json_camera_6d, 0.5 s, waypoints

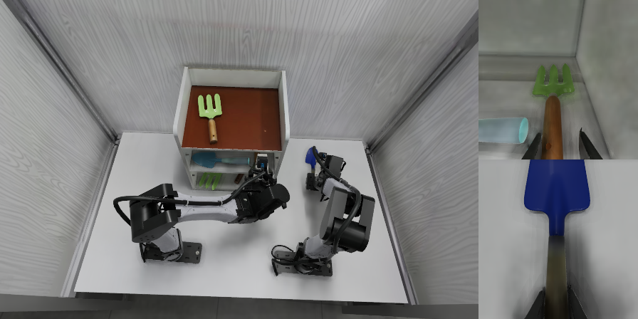R 308 89 1064, 3 1 100, 99 10 -3, 21. L 71 21 880, 6 -73 69, 100 4 -5, 33. Camera 976, 2 -50 -87
{"right": {"position": [0.308, 0.089, 1.064], "rotation": [0.105, -0.994, 0.010, 0.994, 0.104, -0.031], "gripper": 0.021}, "left": {"position": [0.071, 0.021, 0.880], "rotation": [-0.004, -0.687, -0.727, 0.998, 0.044, -0.047], "gripper": 0.033}}

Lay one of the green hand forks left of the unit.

{"right": {"position": [0.308, 0.089, 1.064], "rotation": [0.105, -0.994, 0.010, 0.994, 0.104, -0.031], "gripper": 0.018}, "left": {"position": [0.063, 0.026, 0.893], "rotation": [0.053, -0.699, -0.714, 0.997, 0.074, 0.001], "gripper": 0.029}}
